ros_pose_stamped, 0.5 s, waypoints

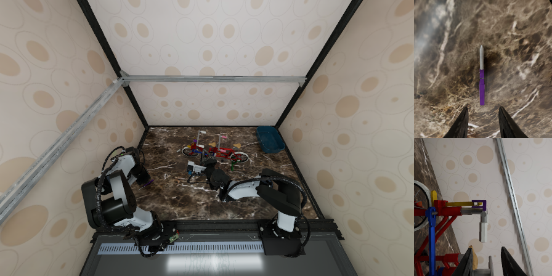R 326 72 216, 94 32 9, -2 -24 97, 34. L 240 417 58, 1 4 -100, 75 66 3, 35. Camera -55 63 793, 65 -1 -76, -1 -100 1
right_pose: {position: {x: 0.3263, y: 0.0716, z: 0.2157}, orientation: {x: 0.451, y: 0.499, z: 0.645, w: 0.362}}
right_gripper: {position: 0.0341}
left_pose: {position: {x: 0.2396, y: 0.4170, z: 0.0584}, orientation: {x: -0.409, y: -0.912, z: -0.019, w: 0.005}}
left_gripper: {position: 0.0351}

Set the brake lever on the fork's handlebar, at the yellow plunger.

right_pose: {position: {x: 0.3263, y: 0.0717, z: 0.2158}, orientation: {x: 0.451, y: 0.499, z: 0.646, w: 0.362}}
right_gripper: {position: 0.0347}
left_pose: {position: {x: 0.2390, y: 0.4178, z: 0.0163}, orientation: {x: -0.409, y: -0.912, z: -0.017, w: 0.012}}
left_gripper: {position: 0.0344}
